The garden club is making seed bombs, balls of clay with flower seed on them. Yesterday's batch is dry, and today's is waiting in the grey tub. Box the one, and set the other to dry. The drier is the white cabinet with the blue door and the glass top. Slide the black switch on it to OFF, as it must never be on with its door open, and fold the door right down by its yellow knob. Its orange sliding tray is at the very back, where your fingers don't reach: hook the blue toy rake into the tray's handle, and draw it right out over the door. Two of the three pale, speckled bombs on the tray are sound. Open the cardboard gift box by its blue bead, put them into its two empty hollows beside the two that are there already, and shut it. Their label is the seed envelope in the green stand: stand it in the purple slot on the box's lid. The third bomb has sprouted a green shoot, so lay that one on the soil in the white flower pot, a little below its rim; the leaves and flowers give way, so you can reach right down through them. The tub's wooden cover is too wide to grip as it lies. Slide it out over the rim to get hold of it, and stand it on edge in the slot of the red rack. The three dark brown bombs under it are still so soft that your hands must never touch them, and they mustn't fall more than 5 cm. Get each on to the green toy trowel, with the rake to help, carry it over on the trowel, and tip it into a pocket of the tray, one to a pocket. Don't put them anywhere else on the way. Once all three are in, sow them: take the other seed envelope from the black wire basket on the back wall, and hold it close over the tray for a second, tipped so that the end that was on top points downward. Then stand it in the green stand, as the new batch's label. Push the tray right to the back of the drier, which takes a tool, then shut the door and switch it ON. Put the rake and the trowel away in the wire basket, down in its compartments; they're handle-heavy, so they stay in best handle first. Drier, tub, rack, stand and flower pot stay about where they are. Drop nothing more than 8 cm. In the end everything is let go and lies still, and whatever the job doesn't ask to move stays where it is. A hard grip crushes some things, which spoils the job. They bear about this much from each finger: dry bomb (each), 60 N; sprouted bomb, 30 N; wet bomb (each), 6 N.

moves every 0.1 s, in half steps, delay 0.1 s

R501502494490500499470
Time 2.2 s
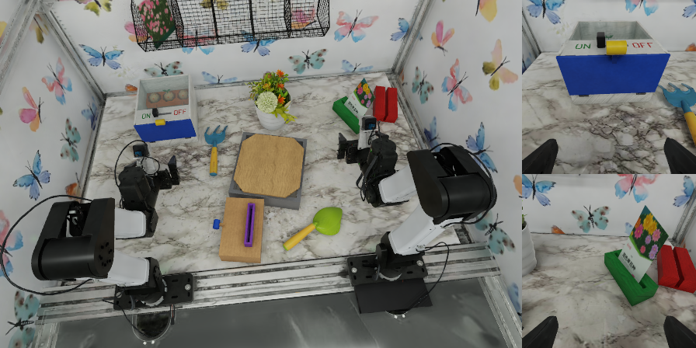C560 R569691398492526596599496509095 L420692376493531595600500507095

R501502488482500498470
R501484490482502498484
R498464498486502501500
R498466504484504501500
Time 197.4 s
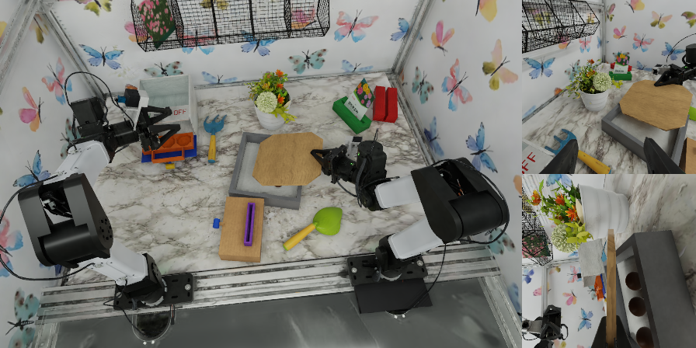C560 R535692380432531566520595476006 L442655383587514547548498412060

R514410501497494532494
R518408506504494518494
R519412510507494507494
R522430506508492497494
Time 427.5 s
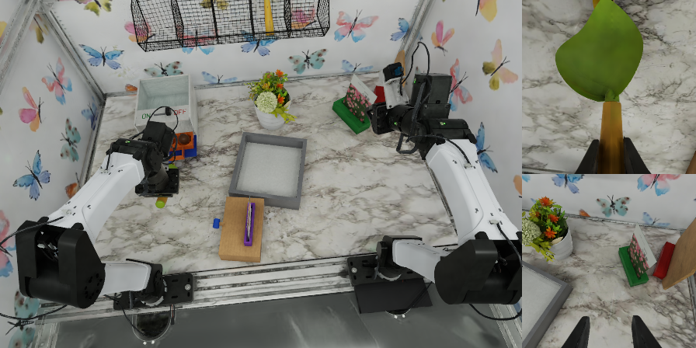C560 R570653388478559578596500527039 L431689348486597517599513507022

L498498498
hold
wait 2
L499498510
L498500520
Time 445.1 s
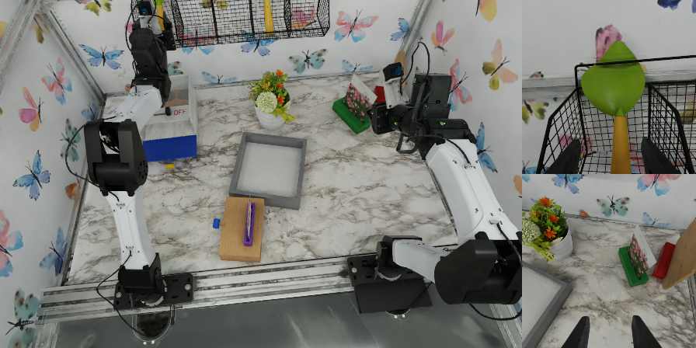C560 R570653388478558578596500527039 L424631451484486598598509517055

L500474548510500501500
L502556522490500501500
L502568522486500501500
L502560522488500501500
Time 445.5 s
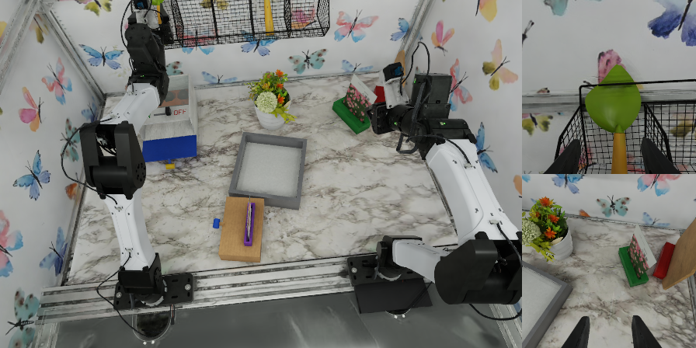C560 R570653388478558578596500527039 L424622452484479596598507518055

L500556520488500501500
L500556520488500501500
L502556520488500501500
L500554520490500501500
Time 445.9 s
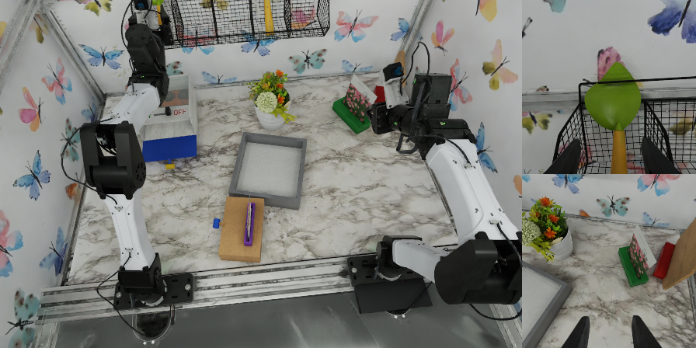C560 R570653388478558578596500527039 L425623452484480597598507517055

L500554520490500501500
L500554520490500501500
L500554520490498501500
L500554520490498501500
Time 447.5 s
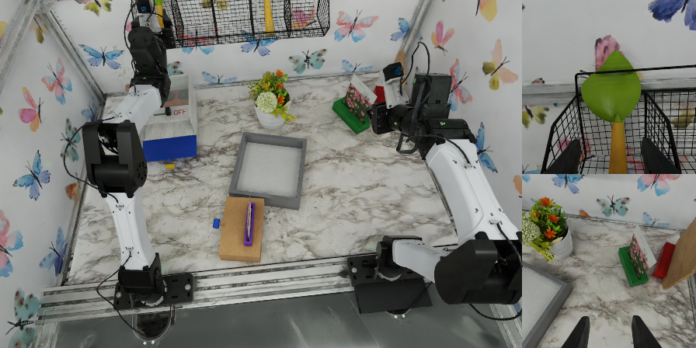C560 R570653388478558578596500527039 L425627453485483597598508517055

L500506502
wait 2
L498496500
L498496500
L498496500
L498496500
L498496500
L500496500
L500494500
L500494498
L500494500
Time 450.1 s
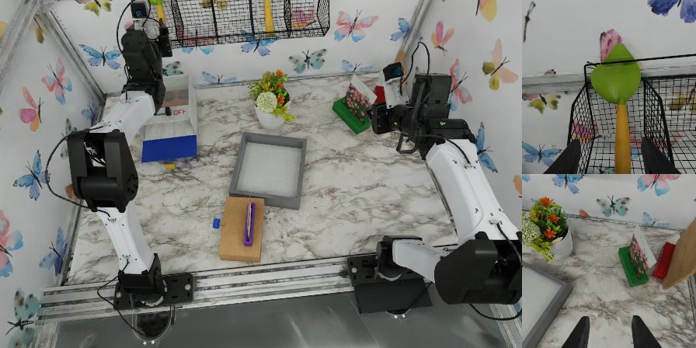C560 R570653388478558578596500527039 L424626441484490598598510517055

L512474375500500496500
L508514372485500493500
L504546372473498489500
L502572374461498486500
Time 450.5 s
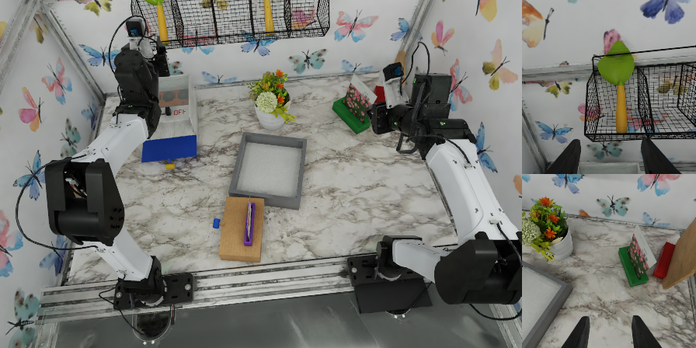C560 R570653388478558578596500527039 L426628422484496599598511516055

L501590378455498486500
L501600382453498484500
L501608384451498483500
L502614390451498483500
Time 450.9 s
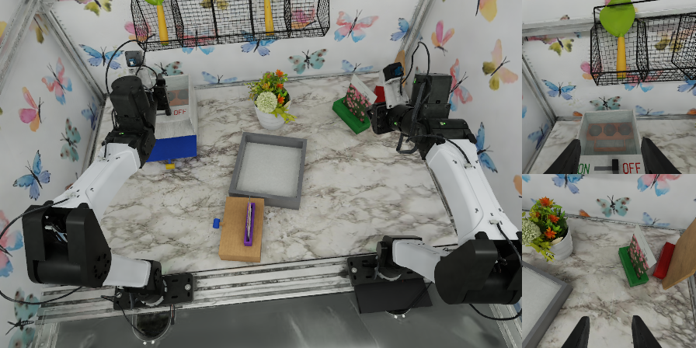C560 R570653388478558578596500527039 L426642403484519597599509514055

L502616396451498483500
L503620408452500481500
L504622418452500481500
L503626430452500481500
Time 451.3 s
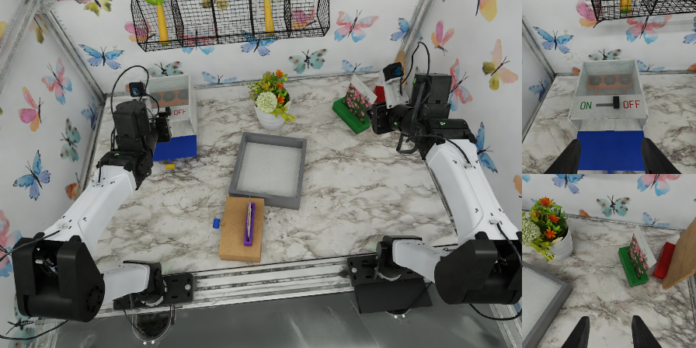C560 R570653388478558578596500527039 L426660388485544588599508513055

L502628436454500482500
L499630444454500482500
L497634449454500482500
L492638453451498483500
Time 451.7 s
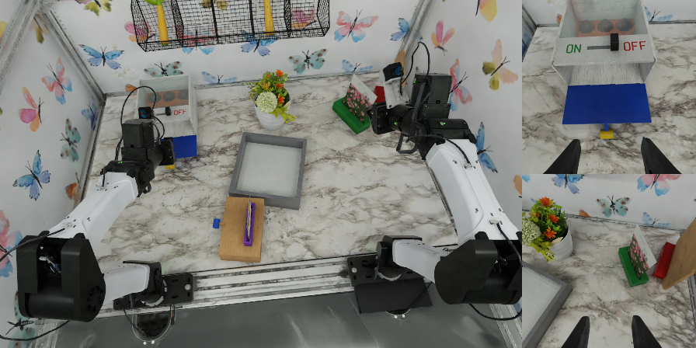C560 R570653388478558578596500527039 L426680378489566574599504511055

L490636453453496486500
L493588467469496489500
L500542480485496493500
L503504492499496494500
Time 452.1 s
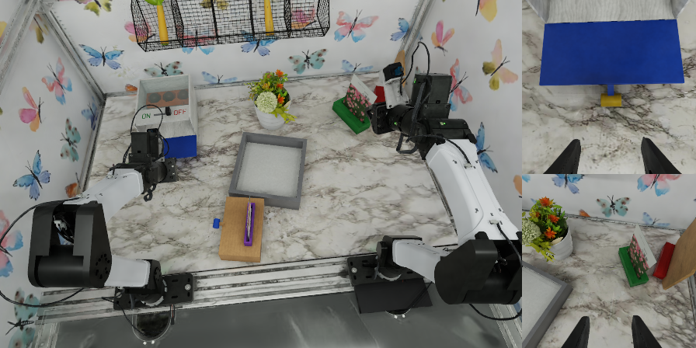C560 R570653388478558578596500527039 L424700372491583556599503511055

L502494498503496494500
L502494498503496494500
L500494498503496494500
L500494498502496496500
L500494498
L500494498
L502494498502498496500
L502494498503498494500
L500494498
L500494498
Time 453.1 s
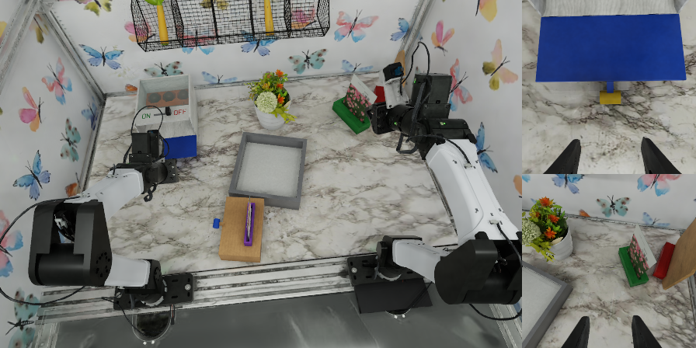C560 R570653388478558578596500527039 L424701372492583555599502511055

L498494498
L498494498
L498494498
L498494498
L498494498
L498494498
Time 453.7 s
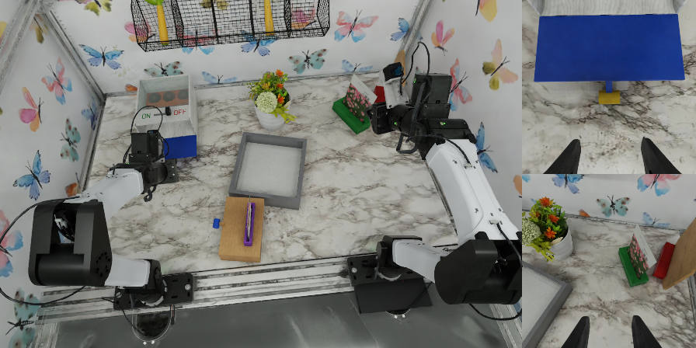C560 R570653388478558578596500527039 L425701372493583555599501512055

L500494498
L500496500
hold
hold
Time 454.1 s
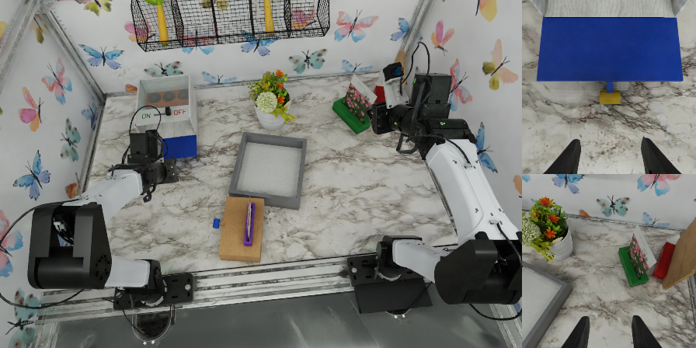C560 R570653388478558578596500527039 L424700371493583556599500512055

hold
L498508518504500500500
L497518536508500501500
L496532546508500501500
L496542546
L496540542504500500500
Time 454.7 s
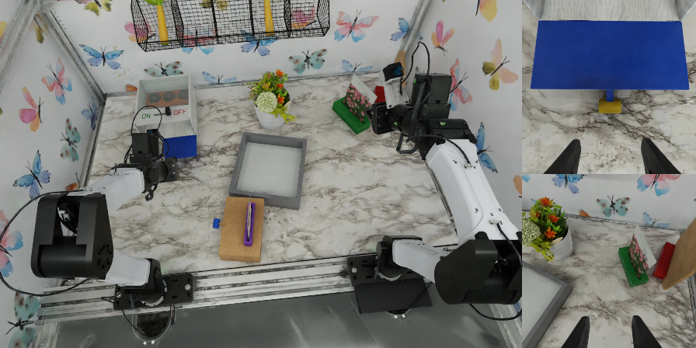C560 R570653388478558578596500527039 L424704375493582557599500513055

L496532540
L497524534
L497516534504502502500
L497510534
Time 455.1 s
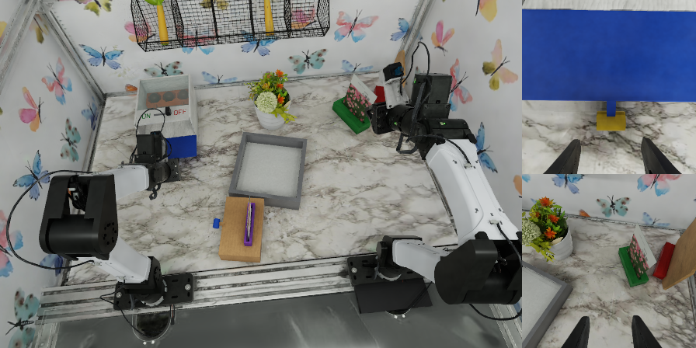C560 R570653388478558578596500527039 L423710378493583556599500514055

L497508534502502502500
L497502532
L499498534
L499500534
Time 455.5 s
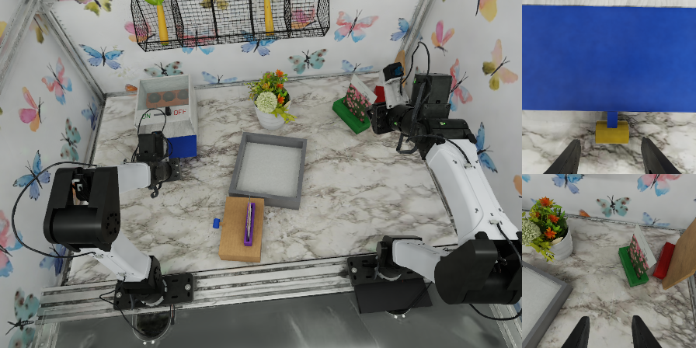C560 R570653388478558578596500527039 L423712380492583555599500514055

L497504536502502502500
L497502532
L498498526
L500498520
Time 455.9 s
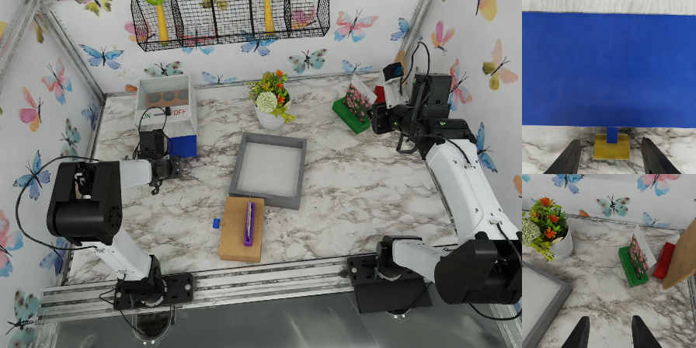C560 R570653388478558578596500527039 L423713382492583555599500514055

L500498518
L501498514
L501498512
L499498512
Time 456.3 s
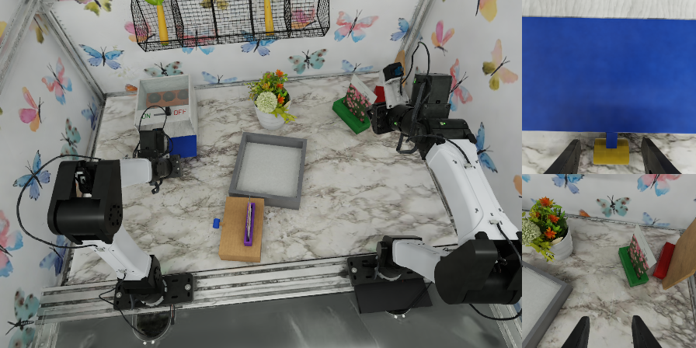C560 R570653388478558578596500527039 L423713383492583555599500514055

L501498512
L501498512
L501498512
L501498512
L501498512
L501498510
L499498506
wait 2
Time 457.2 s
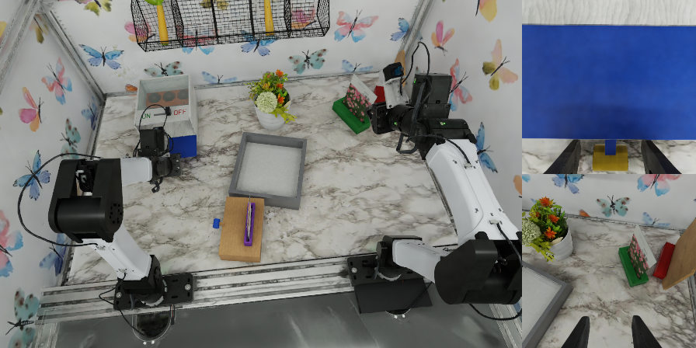C560 R570653388478558578596500527039 L423713384492583556599500513055

L500500502500500500495
L500500500500500500495
L500500500500500500492
L500500500500500500492
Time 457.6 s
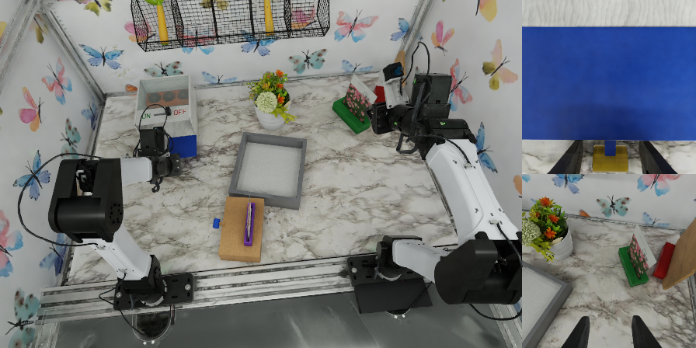C560 R570653388478558578596500527039 L423713384492583556599501513050

L500500500500500500492
L500500500500500500492
L500500500500500500492
L500500500500500500492
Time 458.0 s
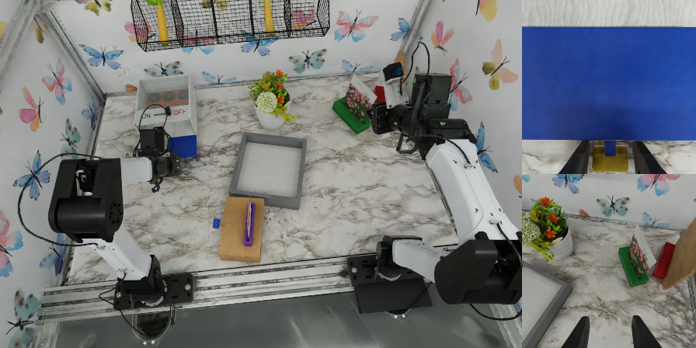C560 R570653388478558578596500527039 L423713384492583556599501513038

L500500500500500500492
L500500500500500498492
L500500500500500500492
L500500500500500500492
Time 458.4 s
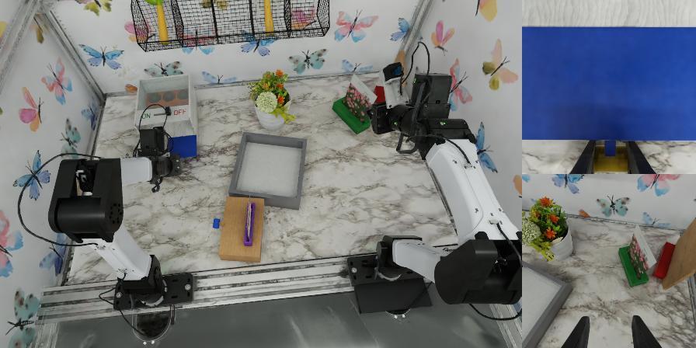C560 R570653388478558578596500527039 L423713384492583556599501513027

L502500500500500500492
L502500500500500500495
L502500500500500500495
L502500500500500500506
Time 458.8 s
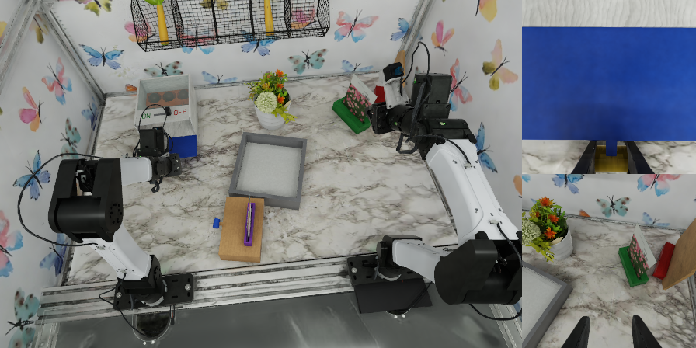C560 R570653388478558578596500527039 L423713384492583556599501513026

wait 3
L501486492494500499500
L502470482488500499500
L501448488490500499500
L501430492494500499500
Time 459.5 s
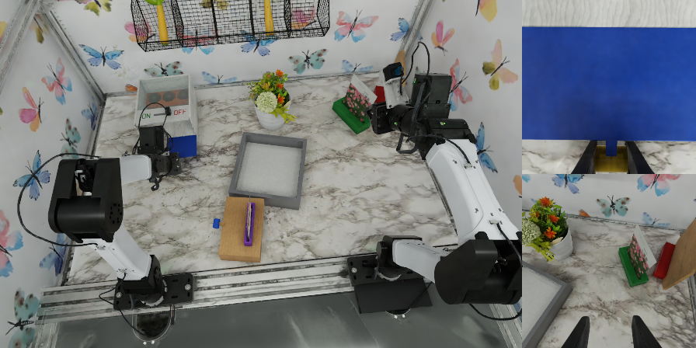C560 R570653388478558578596500527039 L423712384492584553599501513026

L498420504
L497418514
L498418526
L496416538506500501500
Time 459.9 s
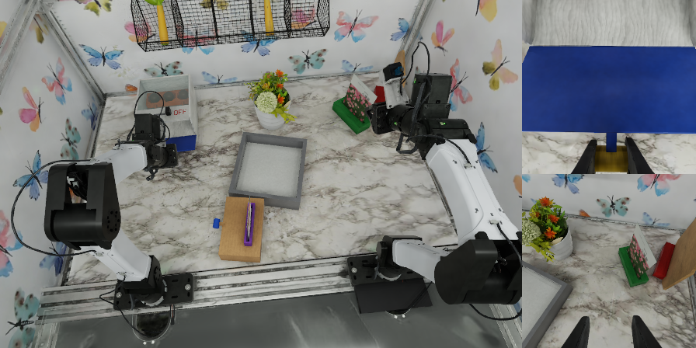C560 R570653388478558578596500527039 L422703385492587549599501513026

L495418552510502501500
L492424562512502499500
L492438570510502499500
L492456568
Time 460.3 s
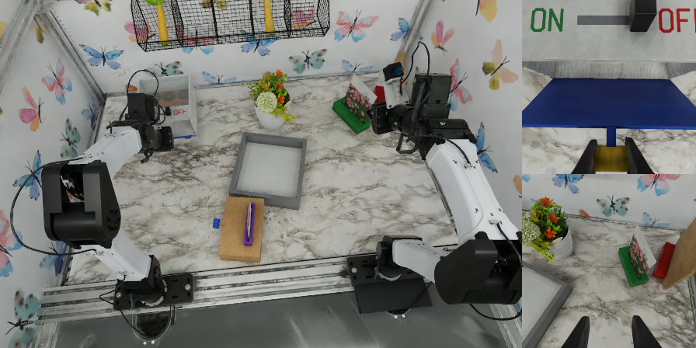C560 R570653388478558578596500527039 L421690393492585553599501514026

L494476560500502498500
L496490548
L497498530
L500500524496502498500
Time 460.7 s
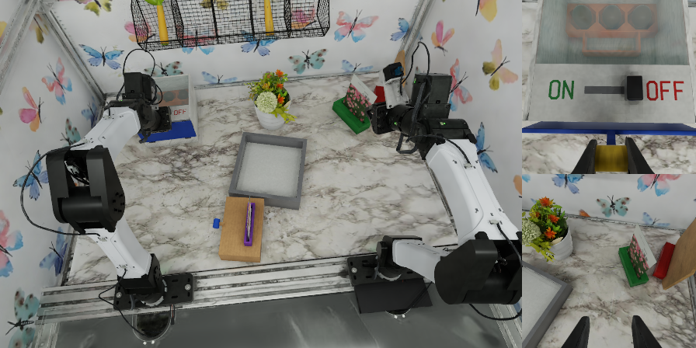C560 R570653388478558578596500527039 L420684405491582556599501514026

L500502520
L500500524
L499500528
L499498534508500499500
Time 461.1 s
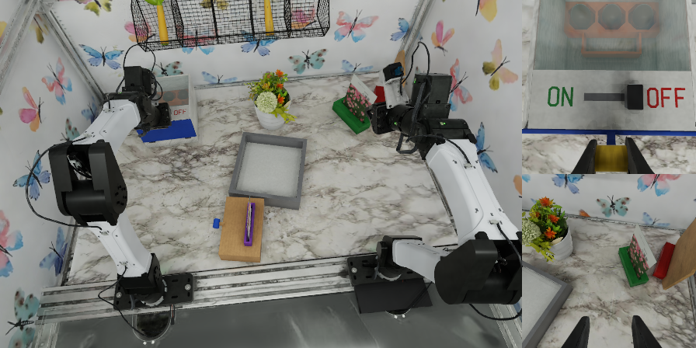C560 R570653388478558578596500527039 L420684406492585552599501514026

L499496534510500499500
L499496534512500499500
L499496528512500499500
L500498522514500499500
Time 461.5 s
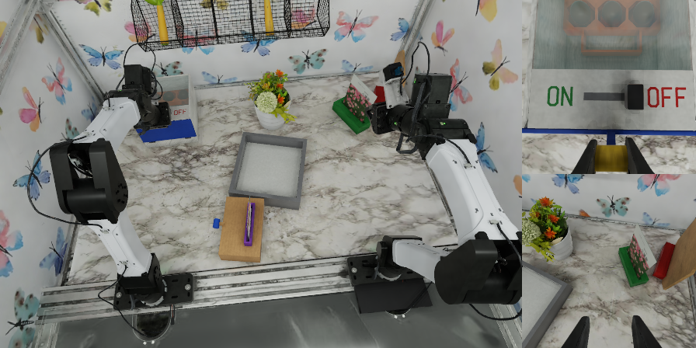C560 R570653388478558578596500527039 L420684406492586551599501514026

L501498516512500499500
L501500510512500499500
L501500510512500499500
L501500510512500499500
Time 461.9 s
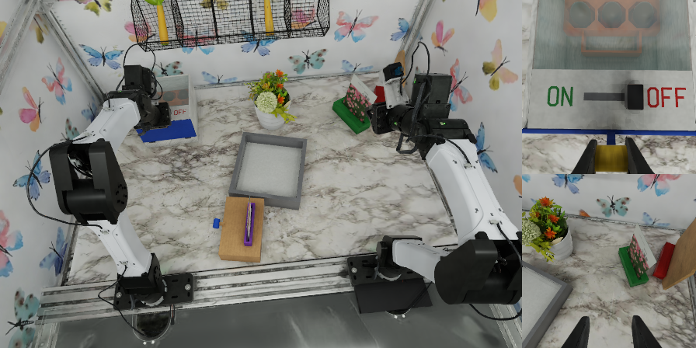C560 R570653388478558578596500527039 L420684406492585552599501514026

L501500510510500499500
L501500510508500499500
L501500510508500499500
L501500510508500499500
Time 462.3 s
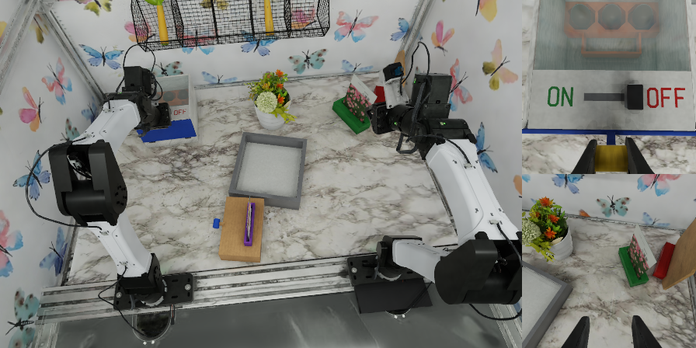C560 R570653388478558578596500527039 L420684406492585553599501514026

L501500510508500499500
L501500510508500499500
L501500510508500499500
L501500510508500499539
L501500510508500499539
L502502504504500500522
L501506494
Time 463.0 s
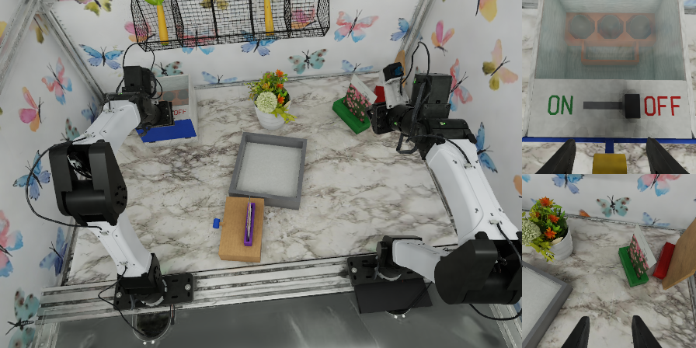C560 R570653388478558578596500527039 L420683408492582556599500513064

L501506492
L499506490
L499506490
L499508488
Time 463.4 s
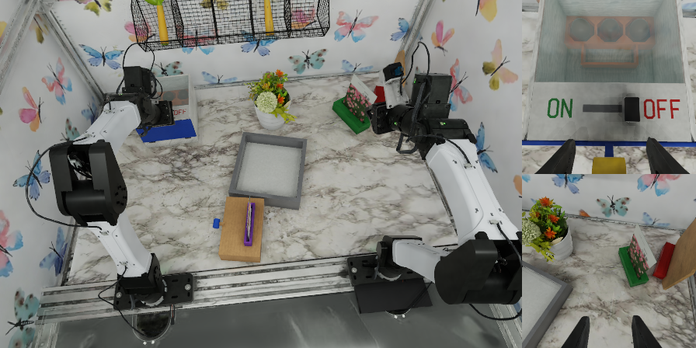C560 R570653388478558578596500527039 L420683409492582557599500513064

L501508488
L501508488
L502504502
L503502514494500499500
L501504528
L501506536
L499510534
L499514532
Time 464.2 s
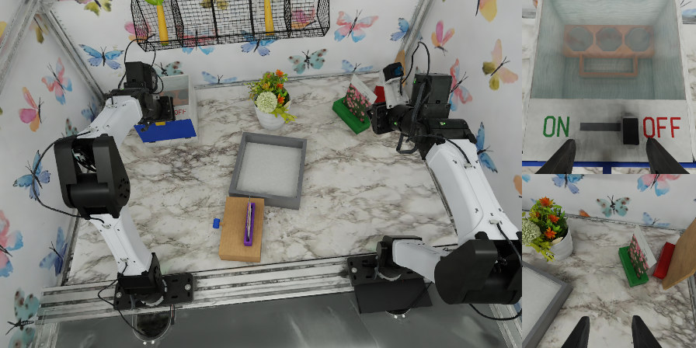C560 R570653388478558578596500527039 L419684414492581558599500513064

L500514524
L500512518
L499508506
hold
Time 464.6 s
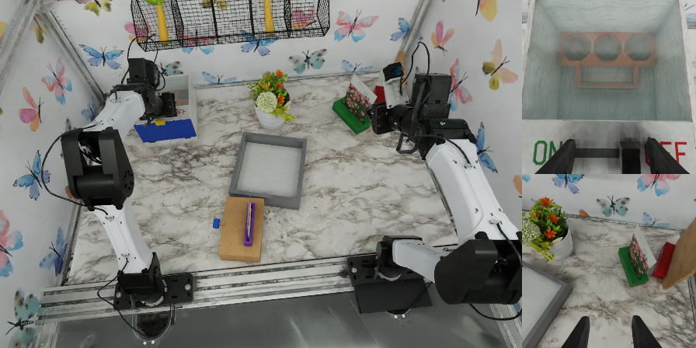C560 R570653388478558578596500527039 L419686419492582557599500513064

hold
L500502496
L496502496496502500500
L492504495
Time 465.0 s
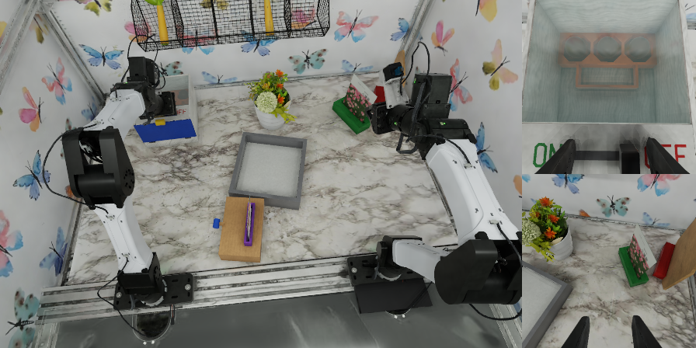C560 R570653388478558578596500527039 L419685419492582556599500513064

L478504494
L466504495
L452502494
L447502491
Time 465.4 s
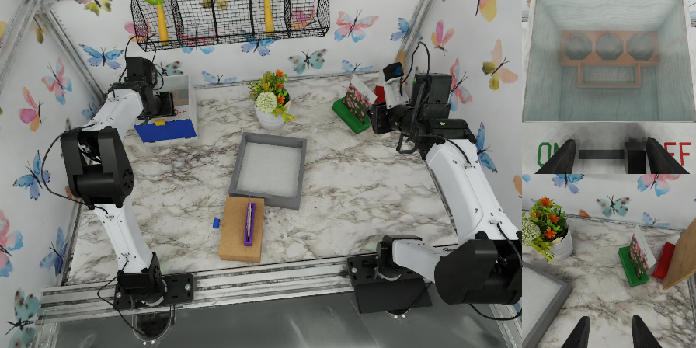C560 R570653388478558578596500527039 L417685419493583556599499513064

L449504491
L443504491
L437504488
L435504488
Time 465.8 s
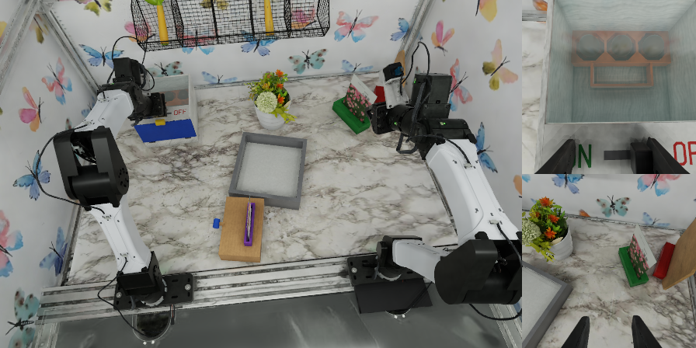C560 R570653388478558578596500527039 L412686418496583556599498511064

L437504490
L441504490
L455504492
L455502492499494508500
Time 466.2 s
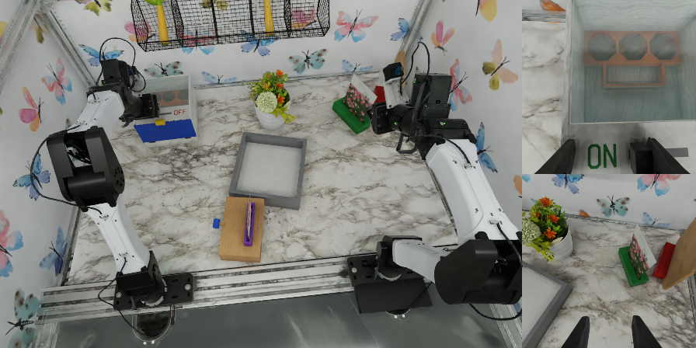C560 R570653388478558578596500527039 L407686417498583556599496510064

L453504490497490508500
L453504488497490510500
L461496482495488510500
L470488479493488509500
L484470478493486509500
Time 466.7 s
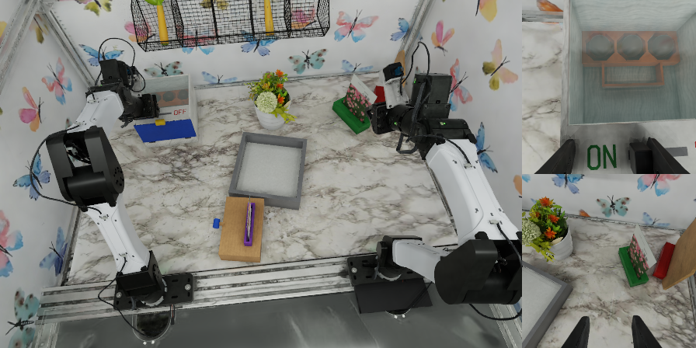C560 R570653388478558578596500527039 L407686418499583556599495509064

L498452478495486510500
L514440461499488508500
L529430446503490506500
L531430443506492505500
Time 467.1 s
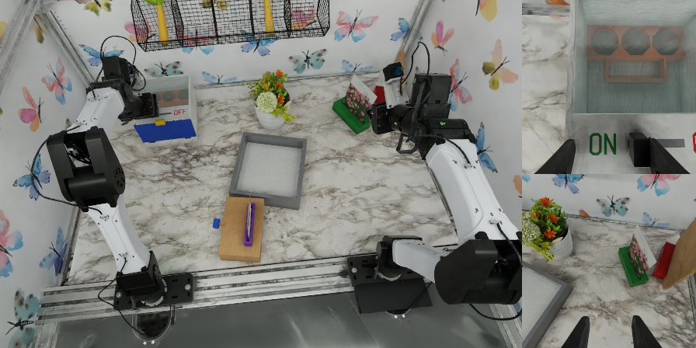C560 R570653388478558578596500527039 L408683415495585553599498513064

L535442431506494503500
L532462421502494502500
L528478412500494502500
L522478432500494502500
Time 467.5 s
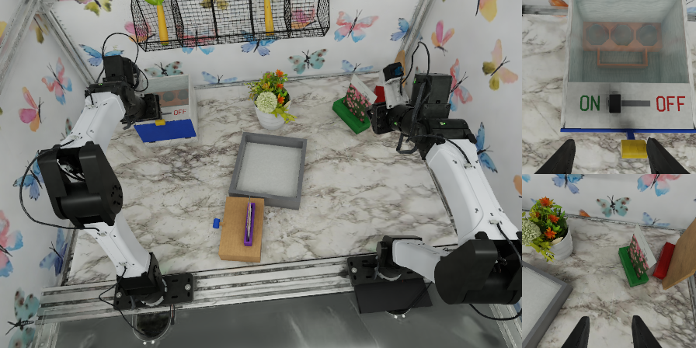C560 R570653388478558578596500527039 L414675405493584554599499513064

L519476444
L517478451504496502500
L517486449
L514484455502498500500
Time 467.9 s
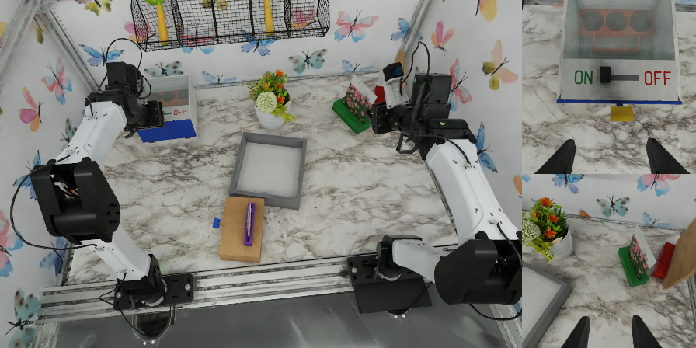C560 R570653388478558578596500527039 L418673397493584554599500514064

L511482463
L509486467
L509490467502498502500
L507490469
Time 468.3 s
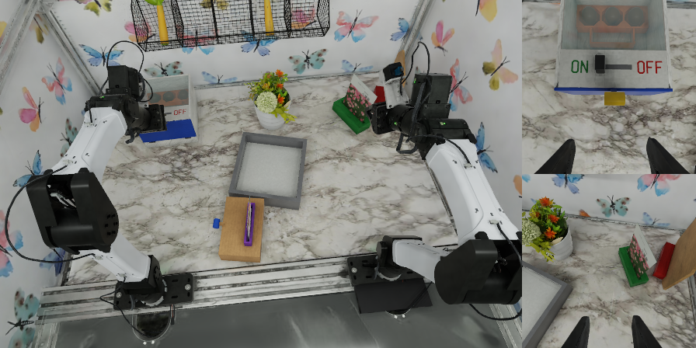C560 R570653388478558578596500527039 L420671393493583555599499513064

L507490469
L505488470502498500500
L502490474
L500492480
